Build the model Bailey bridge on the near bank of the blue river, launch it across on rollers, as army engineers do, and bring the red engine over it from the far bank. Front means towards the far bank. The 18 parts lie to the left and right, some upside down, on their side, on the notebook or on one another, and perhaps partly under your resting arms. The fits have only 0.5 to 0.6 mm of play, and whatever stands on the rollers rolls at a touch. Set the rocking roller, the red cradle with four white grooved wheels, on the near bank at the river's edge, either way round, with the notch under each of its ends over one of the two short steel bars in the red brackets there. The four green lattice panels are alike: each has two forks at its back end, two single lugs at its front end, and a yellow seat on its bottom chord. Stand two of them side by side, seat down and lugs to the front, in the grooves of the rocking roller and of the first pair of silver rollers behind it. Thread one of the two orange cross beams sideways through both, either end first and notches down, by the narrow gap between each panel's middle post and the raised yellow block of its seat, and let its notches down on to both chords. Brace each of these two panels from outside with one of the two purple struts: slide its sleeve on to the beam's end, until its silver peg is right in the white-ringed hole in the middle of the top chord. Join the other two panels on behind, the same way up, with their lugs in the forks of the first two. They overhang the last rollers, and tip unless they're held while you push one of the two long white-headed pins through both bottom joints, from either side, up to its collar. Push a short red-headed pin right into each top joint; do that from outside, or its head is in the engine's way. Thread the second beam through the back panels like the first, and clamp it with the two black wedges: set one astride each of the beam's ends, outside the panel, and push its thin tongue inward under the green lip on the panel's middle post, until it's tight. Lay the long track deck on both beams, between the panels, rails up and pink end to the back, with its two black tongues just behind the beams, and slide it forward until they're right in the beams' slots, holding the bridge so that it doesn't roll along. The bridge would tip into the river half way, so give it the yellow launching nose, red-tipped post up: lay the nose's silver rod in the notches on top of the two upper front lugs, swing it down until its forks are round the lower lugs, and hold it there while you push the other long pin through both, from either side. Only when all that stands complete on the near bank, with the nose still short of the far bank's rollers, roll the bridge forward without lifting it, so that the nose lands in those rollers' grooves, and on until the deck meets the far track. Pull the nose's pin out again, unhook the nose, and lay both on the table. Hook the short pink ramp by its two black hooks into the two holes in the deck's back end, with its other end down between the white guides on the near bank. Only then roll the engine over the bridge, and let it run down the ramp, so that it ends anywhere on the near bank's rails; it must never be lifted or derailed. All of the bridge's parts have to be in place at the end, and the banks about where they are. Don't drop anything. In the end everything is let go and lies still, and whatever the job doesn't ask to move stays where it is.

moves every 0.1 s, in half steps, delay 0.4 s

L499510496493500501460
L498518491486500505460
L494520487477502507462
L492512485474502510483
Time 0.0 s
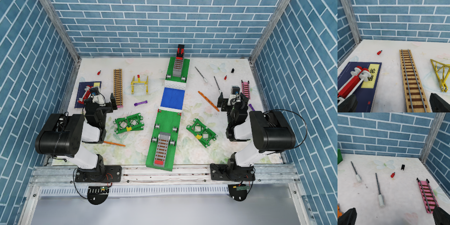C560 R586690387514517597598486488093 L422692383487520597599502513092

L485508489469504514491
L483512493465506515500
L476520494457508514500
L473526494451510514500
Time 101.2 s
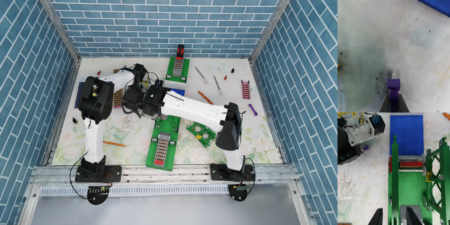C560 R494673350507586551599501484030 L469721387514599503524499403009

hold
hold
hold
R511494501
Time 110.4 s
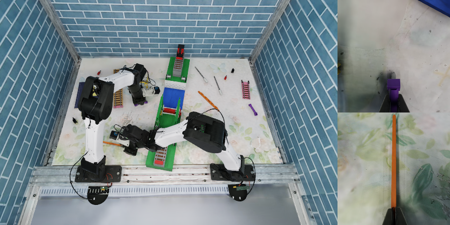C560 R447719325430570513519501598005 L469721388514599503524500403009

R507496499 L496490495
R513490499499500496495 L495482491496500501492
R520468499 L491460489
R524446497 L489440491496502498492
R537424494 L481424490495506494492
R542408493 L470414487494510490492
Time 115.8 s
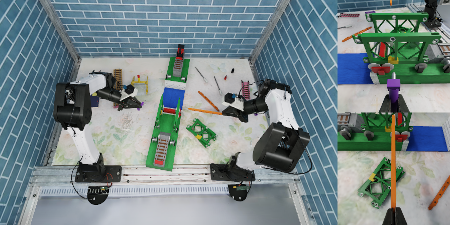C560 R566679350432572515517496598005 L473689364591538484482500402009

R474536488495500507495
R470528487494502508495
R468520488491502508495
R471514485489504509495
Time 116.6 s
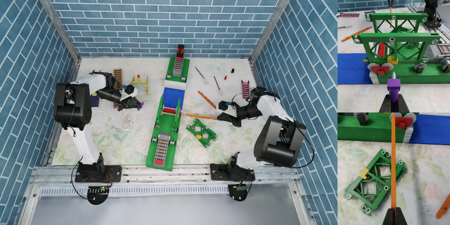C560 R564693351432572515515494599005 L473689364591538484482500402009

R472498477492502509495
R477496477492502509495
R480494477494502508495
R483494478494502508495
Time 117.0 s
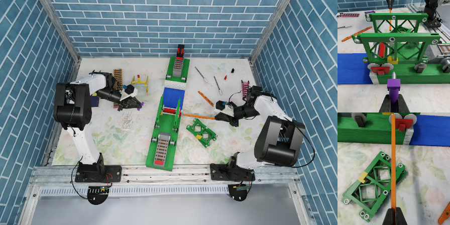C560 R562694352432572514515495599005 L473689364591538484482500402009

R483494478494502508495
R483494478491502508495
R483494478491502508495
R486494481492502507495
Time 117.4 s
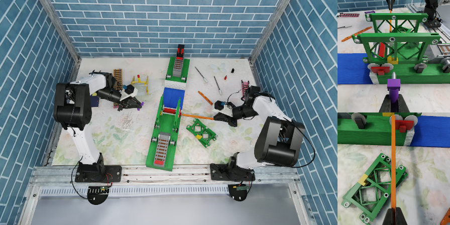C560 R561695352432572514515496599005 L473689364591538484482500402009

R491496484494502505495
R495498488495502504495
R498500494
hold
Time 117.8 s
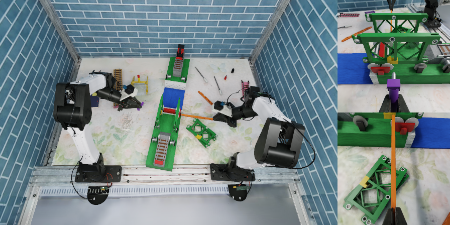C560 R559694351431571514516496599005 L473689364591538484482500402009

hold
hold
R498502501
R495502504
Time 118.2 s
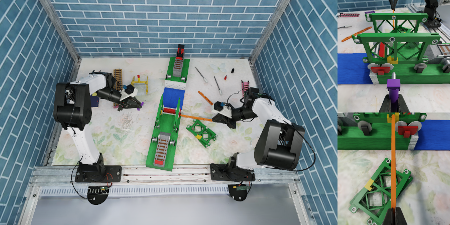C560 R558694349430570513517499599005 L473689364591538484482500402009

R494502505
R491502508
R491502508502500499495
R490502506
R494500508
R499500508
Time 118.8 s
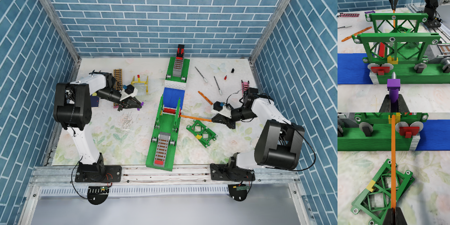C560 R558694349429570512517501599005 L473689364591538484482500402009

R501500510
R501500510
R502500509
R501500507
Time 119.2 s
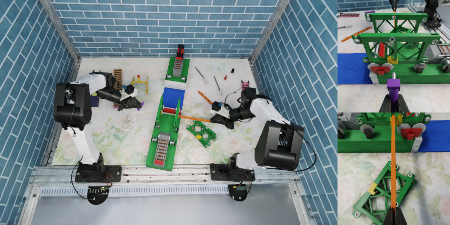C560 R556694348429570510517502599005 L473689364591538484482500402009

R502500506
hold
hold
hold
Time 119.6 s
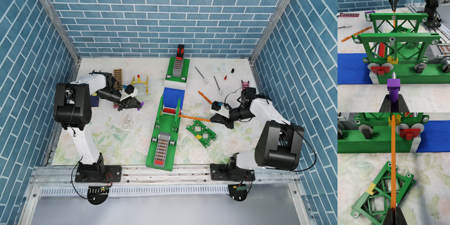C560 R556694349429570511517501599005 L473689364591538484482500402009

hold
R498502501
R497502503
R494502502
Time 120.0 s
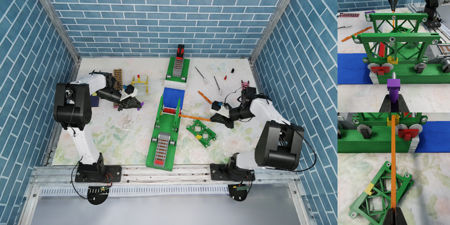C560 R556694350429570512517500599005 L473689364591538484482500402009

R494502502
R494502502
R496502501
R494502500
R495502497
R496502498
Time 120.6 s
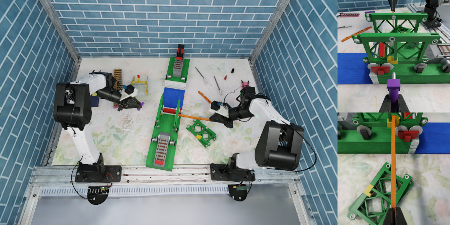C560 R555694350429570512516499599005 L473689364591538484482500402009

hold
hold
hold
hold
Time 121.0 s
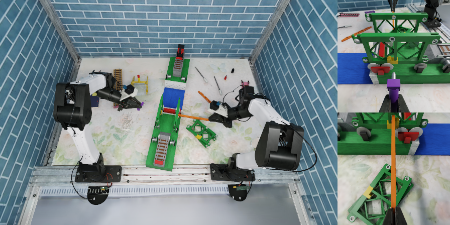C560 R554694350429570512516499599005 L473689364591538484482500402009

hold
hold
hold
hold
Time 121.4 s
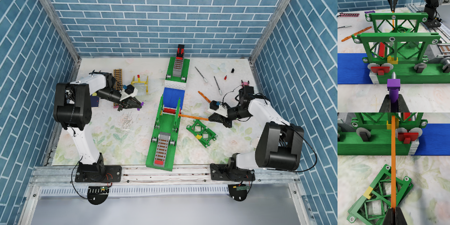C560 R554694350429570512517499599005 L473689364591538484482500402009

R500502500
R497502503
R493502504
R488500505
R486500505
R487500506
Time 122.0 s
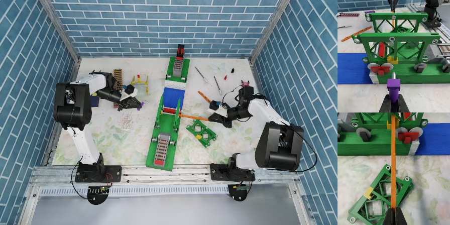C560 R554694350429570512517500599005 L473689364591538484482500402009

R482500507502504499495
R481500509
R475498511
R474498512503506500495
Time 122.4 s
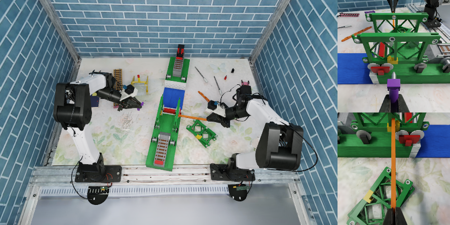C560 R552694350429570511516500599005 L473689364591538484482500402009

R469498514501506502495
R469498514501508502495
R469496516503508500495
R471496515503508500495
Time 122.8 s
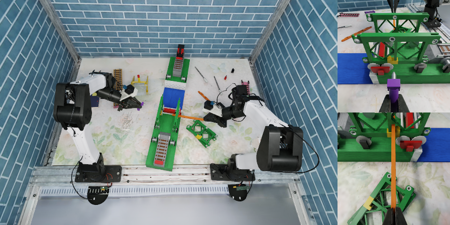C560 R548694351430570512516500599005 L473689364591538484482500402009

R479496516503508500495
R482496516503506500495
R485498516503506500495
R483498514
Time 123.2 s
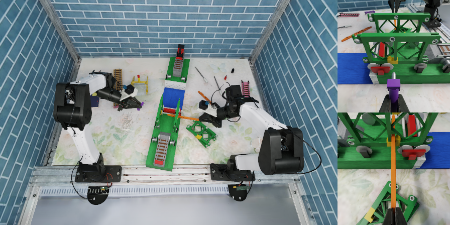C560 R542695350429570511517501599005 L473689364591538484482500402009

R488498513
R488498513
R488496513
R489496512
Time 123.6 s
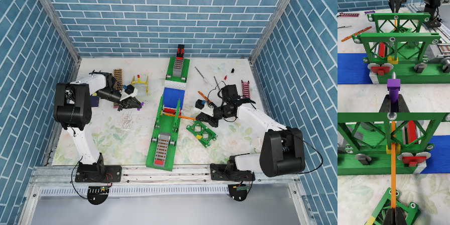C560 R539694351430570512519502598005 L473689364591538484482500402009

R491498511
R494498511503502500495
R495498510
R498498510
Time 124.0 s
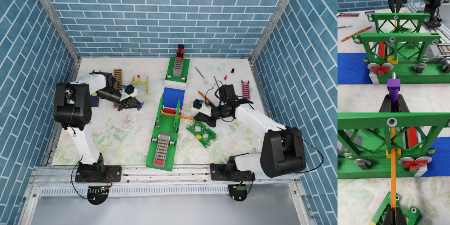C560 R536695351430570512519502598005 L473689364591538484482500402009

R499498508
R501498510
R501498510
R499498508
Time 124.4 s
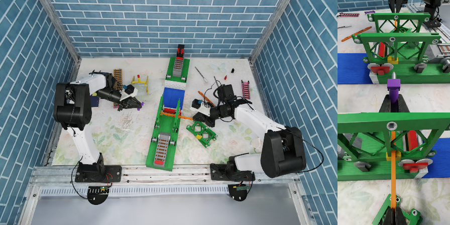C560 R535695351430570512520502598005 L473689364591538484482500402009

R499498508
R500498506
R501498504
hold
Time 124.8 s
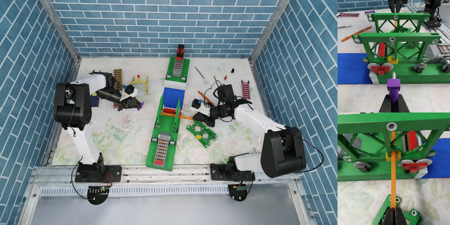C560 R535695351430570513520502598005 L473689364591538484482500402009

hold
hold
R501498504
R504498507502500499495
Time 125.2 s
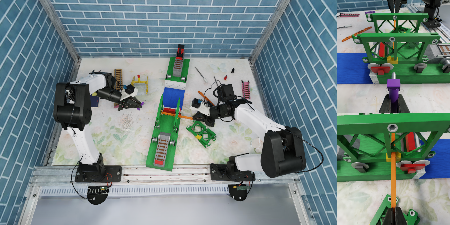C560 R535694352430570514520501598005 L473689364591538484482500402009

R502498509
R502498509
R502498506
R501496504
R501498504
R501498504
R501498504
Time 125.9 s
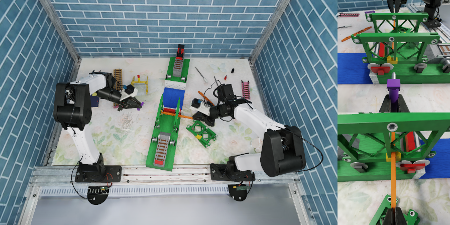C560 R535695352430570513520501598005 L473689364591538484482500402009

R501498502
hold
hold
hold
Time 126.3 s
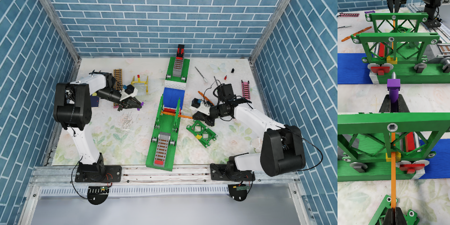C560 R535695353430570514520501598005 L473689364591538484482500402009

hold
R500498497497500500495
R502498499
hold
R501502502
R501502504
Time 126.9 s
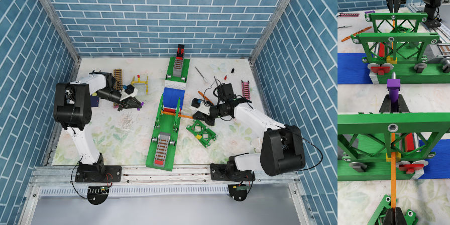C560 R535694353430570514519500598005 L473689364591538484482500402009

R501502504
hold
hold
hold
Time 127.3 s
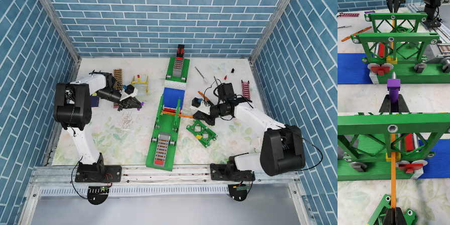C560 R536694353430570513519501598005 L473689364591538484482500402009

hold
hold
hold
hold
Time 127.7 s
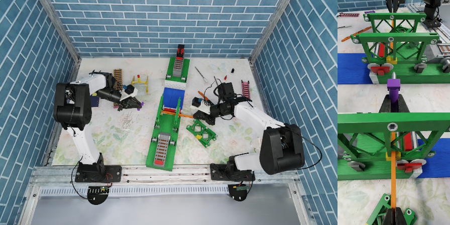C560 R536694354431571513519501598005 L473689364591538484482500402009

hold
R497498500
R494498500501498502495
R493498501
R490498501
R489498502
R489496502
R487496503
R486496502
R486496502
R487498501
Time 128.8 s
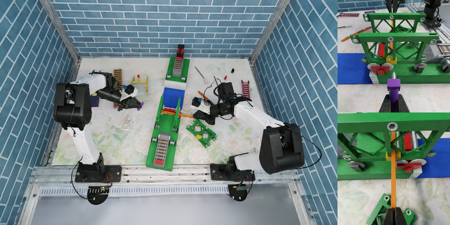C560 R536694354431571513519501598005 L473689364591538484482500402009

R490498501
R493498501
R493500501
R493500501
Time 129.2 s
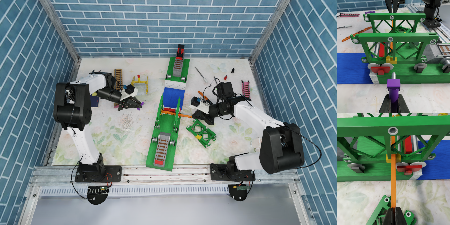C560 R535694354430570513519500598005 L473689364591538484482500402009

R496500501
hold
hold
hold
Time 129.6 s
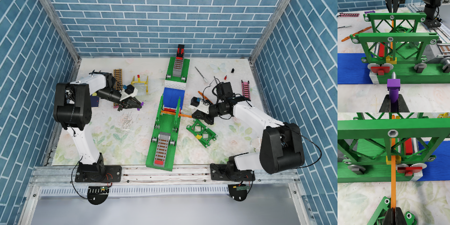C560 R534694354430570513519501598005 L473689364591538484482500402009

hold
hold
hold
hold
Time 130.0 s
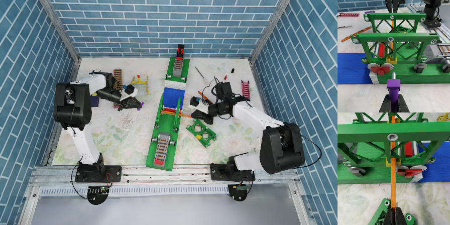C560 R534694354430570513519500598005 L473689364591538484482500402009

hold
hold
hold
hold
